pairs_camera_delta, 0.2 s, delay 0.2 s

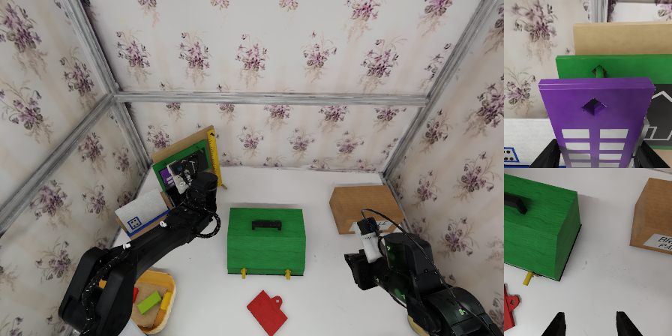R 266 226 622, -19 0 98, 96 -20 18, 37. L -248 45 789, -67 -40 63, 73 -50 46, 59. Camera 851, -1 -70 -72

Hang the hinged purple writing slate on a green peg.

R: position x=+0 y=+0 z=+0 rotation rx=+0.0 ry=+0.0 rz=+0.1 grip=+1 | L: position x=+2 y=+0 z=+7 rotation rx=-0.4 ry=-0.1 rz=+0.9 grip=-41
